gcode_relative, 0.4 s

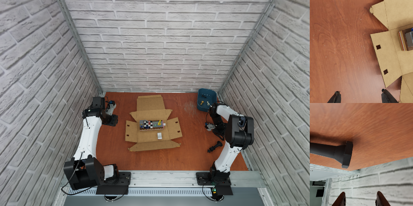R 240 -422 86, -44 -47 -77, 72 -70 1, 40. L 294 327 202, 41 -7 -91, -18 -98 -1, 47. Camera -124 64 901, 63 -1 -78, 0 -100 1

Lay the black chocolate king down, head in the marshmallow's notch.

T1 G91 G1 X-5.2 Y5.8 Z-3.4 A0.4 B-5.6 C-10.9 S39.6
T2 G91 G1 X0.0 Y0.0 Z0.0 A0.0 B0.0 C0.0 S47.3
